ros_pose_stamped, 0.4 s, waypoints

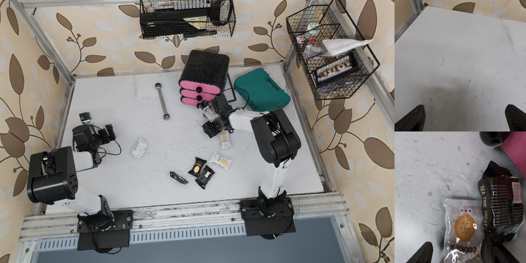R 371 -131 27, 39 29 -88, 59 -81 0, 61. L 373 357 70, 85 6 -52, 14 -98 11, 90. Camera -193 -37 969, 50 -3 -87, -8 -100 -1
right_pose: {position: {x: 0.3712, y: -0.1305, z: 0.0265}, orientation: {x: -0.921, y: -0.300, z: -0.237, w: 0.078}}
right_gripper: {position: 0.0609}
left_pose: {position: {x: 0.3728, y: 0.3570, z: 0.0697}, orientation: {x: 0.867, y: 0.088, z: 0.491, w: 0.012}}
left_gripper: {position: 0.0898}

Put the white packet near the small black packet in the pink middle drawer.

right_pose: {position: {x: 0.3697, y: -0.1314, z: 0.0173}, orientation: {x: -0.922, y: -0.296, z: -0.239, w: 0.075}}
right_gripper: {position: 0.0501}
left_pose: {position: {x: 0.3729, y: 0.3570, z: 0.0699}, orientation: {x: 0.866, y: 0.088, z: 0.491, w: 0.012}}
